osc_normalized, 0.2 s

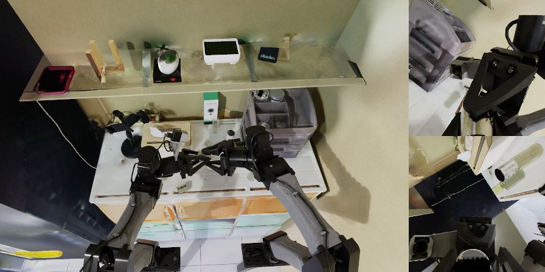R 270 5 231, 29 88 -37, -55 -16 -82, 48. L 267 14 232, 22 -97 -3, -77 -19 61, 31. Camera -86 33 903, 55 -3 -84, -5 -100 0

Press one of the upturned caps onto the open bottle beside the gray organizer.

[0.000, 0.002, -0.002, -0.002, 0.005, 0.008, 0.00, 0.001, 0.000, 0.002, 0.000, 0.000, 0.000, 1.00]
